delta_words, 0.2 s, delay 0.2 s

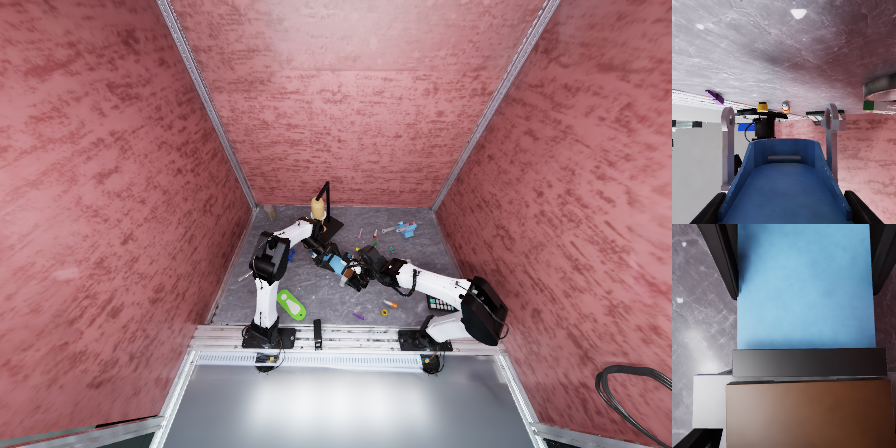R 81 770 356, -50 82 28, 51 2 86, 83. L 10 759 405, 72 55 -42, 51 0 86, 68. Camera 873, 1 77 64, 100 -1 0

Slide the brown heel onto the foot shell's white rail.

R right 12 up 41 near 2 tipaway 2 tipleft 2 close 1 L left 6 down 7 near 1 tipaway 1 tipleft 3 close 41
